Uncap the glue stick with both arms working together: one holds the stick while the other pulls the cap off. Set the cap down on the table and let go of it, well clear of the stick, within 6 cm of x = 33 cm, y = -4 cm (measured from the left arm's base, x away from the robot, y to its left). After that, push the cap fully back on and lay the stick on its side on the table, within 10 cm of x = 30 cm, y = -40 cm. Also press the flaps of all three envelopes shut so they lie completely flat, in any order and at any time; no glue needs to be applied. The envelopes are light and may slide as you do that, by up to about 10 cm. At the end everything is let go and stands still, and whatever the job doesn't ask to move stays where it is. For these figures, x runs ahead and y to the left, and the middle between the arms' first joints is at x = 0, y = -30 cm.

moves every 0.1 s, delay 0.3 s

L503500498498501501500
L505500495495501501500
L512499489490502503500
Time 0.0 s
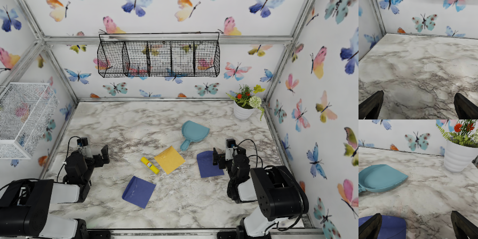C550 R552697372492530595599493510091 L405694371495531595600498506092

L519498484485503505500
L522501480479504507495
L521506477475503509495
L519514472470503510495
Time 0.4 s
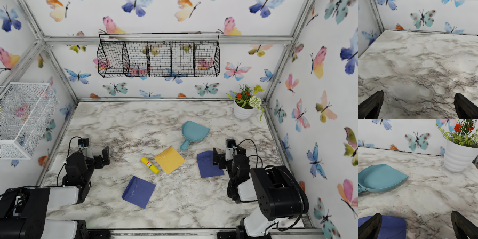C550 R552697372492530595599493510091 L408693368497535593600498504092

L519519468468502511500
L517519465468502511500
L516516465469501511500
L514513465470501511500
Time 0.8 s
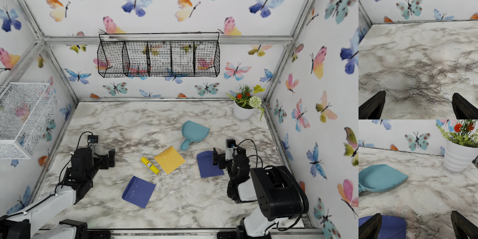C550 R552697372492530595599493510091 L418690363501551586600505496086

L514512465471500511500
L514513465471501512495
L514514464472501512495
L514512465473500512500
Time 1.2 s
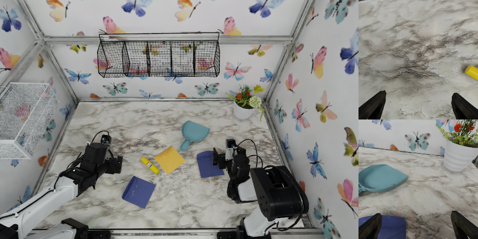C550 R552697372492530595599493510091 L427692355501573569598512486086

L514510466474500511500
L514509466474501511500
L512508468476501511500
L508506473481500508500
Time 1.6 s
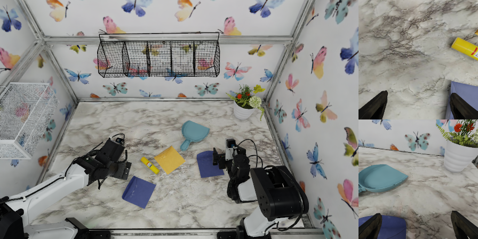C550 R552697372492530595599493510091 L435696347497588547596516476081

L506504475483500507500
L505503478485500506500
L507502481486500506500
L506502483487500505500
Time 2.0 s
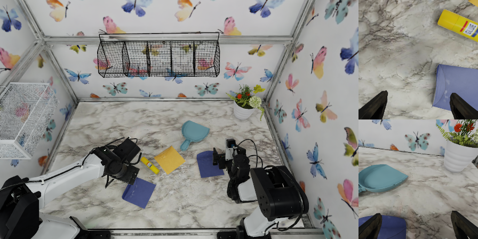C550 R552697372492530595599493510091 L441698340490595528593519469081

L504501485489500505500
L500499488492500504500
L500499488492500504500
L501499488492500504500
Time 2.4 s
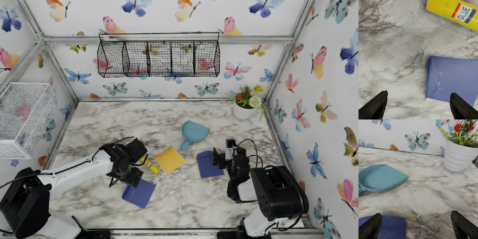C550 R552697372492530595599493510091 L444700337487598518592518466081

L503500488491500504500
L503500488492500504500
L500499490494500504500
L498498492495500503500
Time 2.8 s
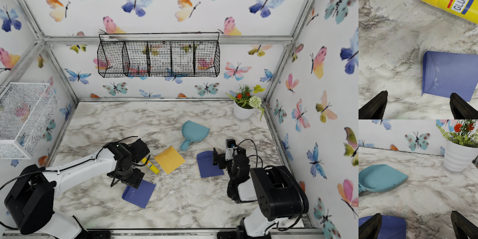C550 R552697372492530595599493510091 L445700335486598512592518464081

L497498493496499503500
L497498494497499503500
L497498495497499503500
L497498495497499503500
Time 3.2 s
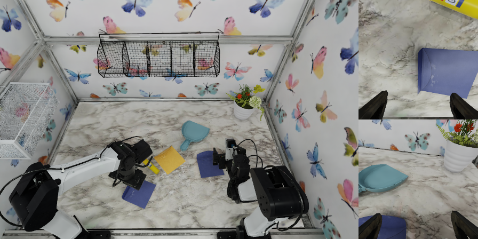C550 R552697372492530595599493510091 L447701333485598509591517463081

L497498496497500503500
L498499497
L498499498
L499500499
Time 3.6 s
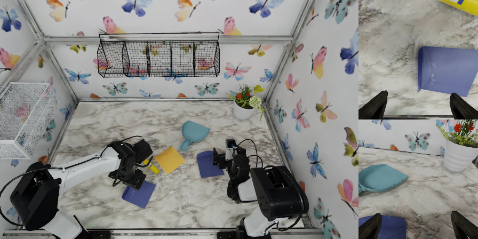C550 R552697372492530595599493510091 L446700333484598507591518463081

hold
hold
hold
R499500500499498499500 L501509501
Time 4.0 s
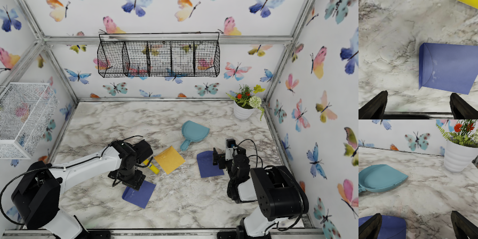C550 R552697372492530595599493510091 L446700332482598506591519463081

R498501500498497497500 L502518501
R495501499495492493500 L503532501501501499500
R493499500493488490500 L501544500
R494497502495489491500 L501536500
R491501501493487489500 L503530503
R490507498489485487500 L505525505503501497500
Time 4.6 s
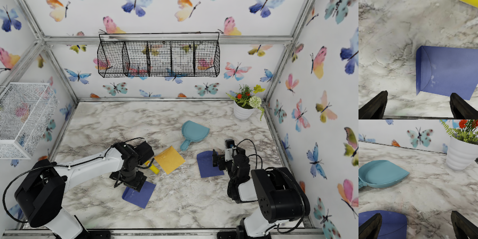C550 R552698371490534594599490514091 L446705332481598505590519462081

R489506498488482485500 L502520503502501498500
R489503499488480484500 L500516501
R488507496486479484500 L500512499
R487510493485479483500 L500512498
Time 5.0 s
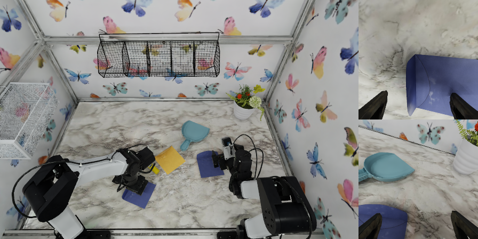C550 R550698372483541590595481526091 L447713332482598505590519462081

R487510492485479483500 L503513497500501500485
R488508492485479483500 L505513496500501500485
R488507491485479484495 L505513496501500501479
R488508491485479484495 L504513496500499501487
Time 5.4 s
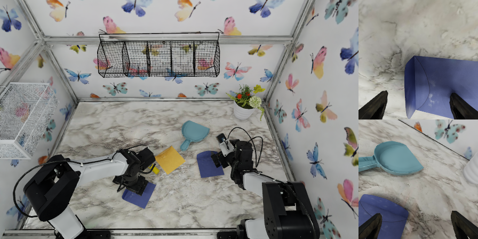C550 R548698373476552582586472542091 L447714332482598505590519462081

R488511489484479484500 L504513496500499501481
R487514488483479484500 L504513496499499500488
R486513487483478484500 L503513496497499496485
R488511487483479483500 L502514497496498492491
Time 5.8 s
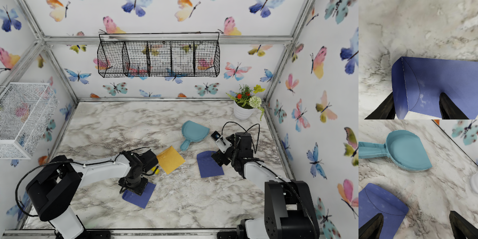C550 R546697373473566570570464561087 L450715331484598506590517460050

R490510487484479483500 L502515496493499486488
R492510487484480482500 L502515496492500481493
R494511486484480482500 L502515496492501482494
R494511486483481481500 L501514497494502486500
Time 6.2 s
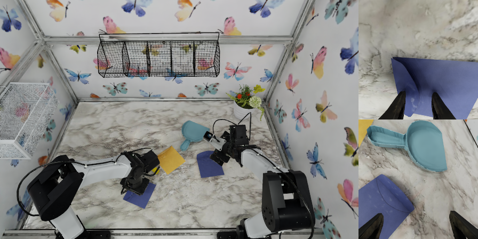C550 R542699373471579555551464578087 L452715330488599504591513460031

R495510486483481481500 L500513497496502491500
R495509486483481481500 L500513497498503494500
R497509485483481481500 L500506497499502496500
R498508484483481481500 L500499497500502497500
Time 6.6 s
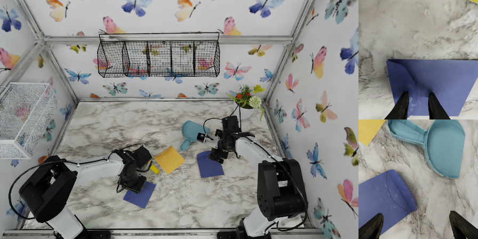C550 R538700372476589539529468590087 L453716330503600497593496462024

R499508483483481482500 L501484498500502498500
R499507483484482482500 L501470498
R501506484486486486500 L501467500501502499500
R502506484487488488500 L505462509503504500510
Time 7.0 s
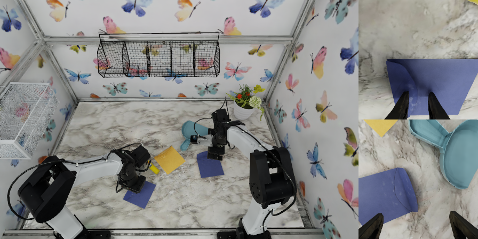C550 R535701372485596525508476597087 L453715330504600496592495462024

R503505486488490489500 L506464513502506502510
R503504487490492491500 L505474510501506503505
R503503488492495494500 L507484517501509505521
R503502488494497496500 L507494521501511508521
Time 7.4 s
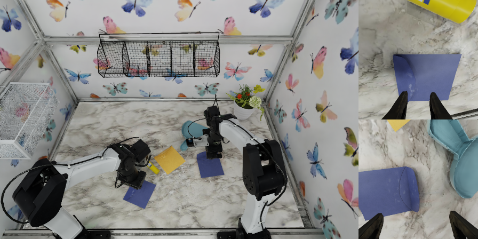C550 R534702371494599515493484598087 L455706332506600498592494461030

R503502490495498497500 L510495527502512508511
R502502491495498497500 L514494533504514507519
R502502491495498497500 L514495535504515507519
R501501493496498498500 L516497538504515507510
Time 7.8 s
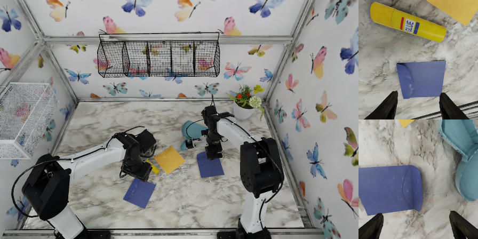C550 R534702371497599512488488599087 L459700339503600499589497455053

R500501496497499499500 L508500525503512506500
R500501498 L508501525503512506508
L509501527503513507508
L516502537504515507505
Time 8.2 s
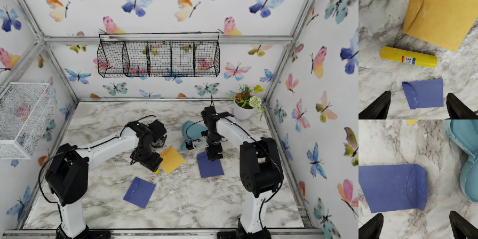C550 R535703369499600509486491599087 L467698351499600503584503445072

L510503527503512506500
L508505524502512507500
L507504522502511507500
L510504527503511506500
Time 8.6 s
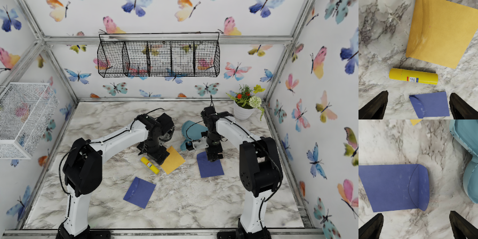C550 R535703368499600507486493599087 L472698360496600507578508437080

L508506523502510506500
L504506518501509506500
L501504511501507505500
L499504509501506504500
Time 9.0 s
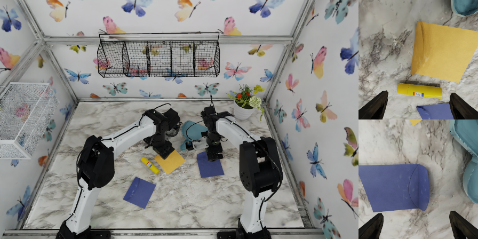C550 R535703368499600507486493599087 L477699368493599510572512431080

L499503508501506504500
L502503511501506503500
L503504511501505503500
L501505510501505504500
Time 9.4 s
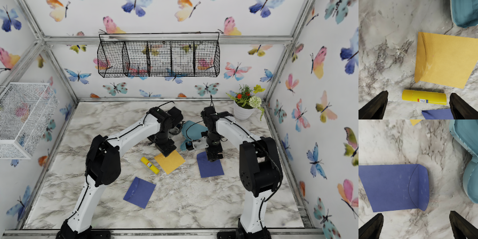C550 R535703368499600507486493599087 L478699372490599511567515428080

L500505509501505504500
L500505508501504504500
L500504506500504503500
L499504504500503502500
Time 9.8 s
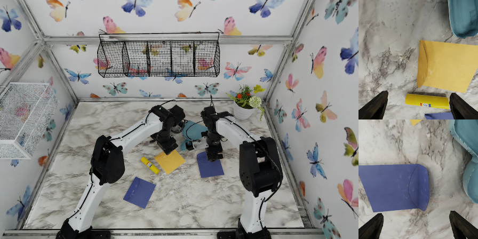C550 R535703368499600507486493599087 L480700375490599513565516426080

L497504502500503502500
L497504502
L497504502
L497504502
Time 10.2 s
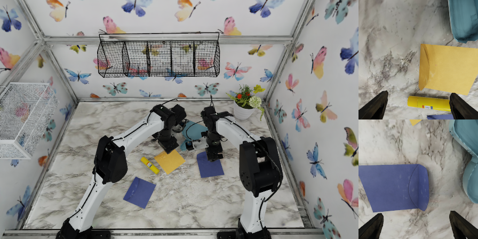C550 R535703368499600507486493599087 L481700376489599513563517425080

L498504502
L498504501
L498504501
L498504500
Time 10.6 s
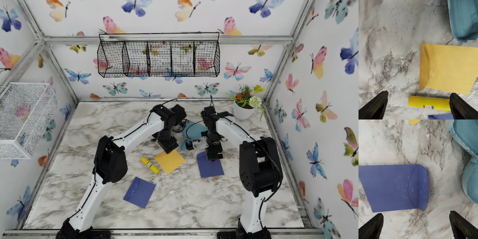C550 R535703368499600508486492599087 L481700376489598513562518424080

L499502501
hold
hold
hold
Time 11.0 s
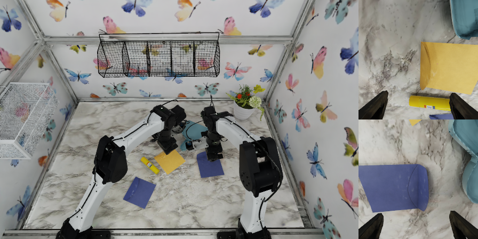C550 R535703368499600508486492599087 L480701376487598513561518423080

R500509500 L502509500500500500493
R499518501500499500500 L503518499500500500493
R500532500 L504532498500501500487
R500544498499498499500 L506540499500501500491
R500537497 L508529501502501499495
R500530500 L510525504503501497500
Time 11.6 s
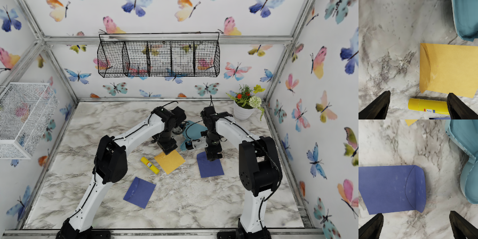C550 R534705370499600509486491599087 L480704376486598512561518423072

R500525502 L508524503503501497500
R501521500 L507518502502501498500
R502518498 L507518501
R502518495499499500495 L509519498501500499483
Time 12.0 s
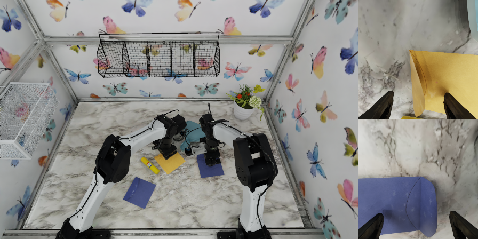C550 R534715369499600507485493599087 L480714375485598511560518422065

R503518494500499500495 L511519496501500499483
R503517492501499500487 L510519496500499497480
R503517491502499500490 L509520497497498495489
R503517490504499500482 L508520498492498491486
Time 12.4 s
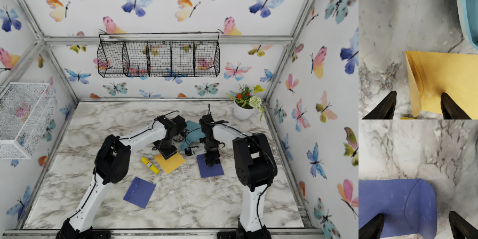C550 R534716369499600508485492599084 L481714374486598512559518421052

R504517490505499500487 L509521497487498487491
R504517489505499500479 L509521498484498485490
R504517490505499500486 L508521498482498485494
R504517490501499499482 L508520498486499488500
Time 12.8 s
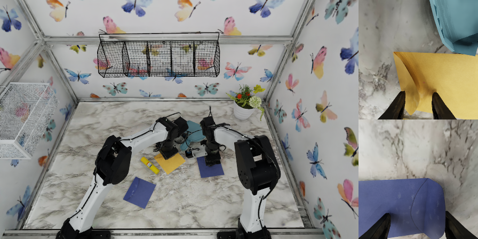C550 R534716367498599510485490598064 L482715372489599510558514420031

R504518491499500498489 L507519497490500492500
R504519491491500497486 L506516498494500495500
R504519491486500496491 L506514498495500496500
R504519491481500496490 L506499498496500497500
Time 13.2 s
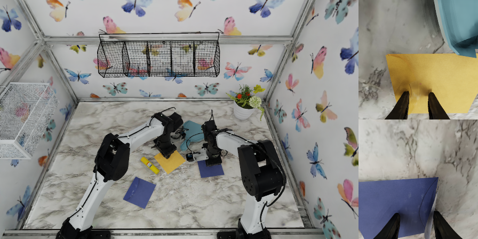C550 R535716364497599514484486598039 L483716372500600497561497421023

R504519491480500496494 L506484498497500498500
R504519491485500497500 L505484498497500498500
R503519489489500498500 L501471495498500497500
R503519488492500499500 L496461491499499497500
